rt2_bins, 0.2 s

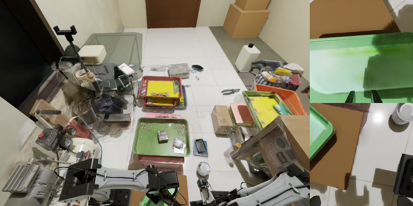R -24 -140 281, 28 12 -95, 19 -98 -7, 92. L 14 49 239, -13 -14 -98, -81 59 2, 21. Camera -69 48 1041, 65 4 -76, 3 -100 -3

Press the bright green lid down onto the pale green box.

0 128 128 129 128 128 128 1 127 126 127 130 127 128 199
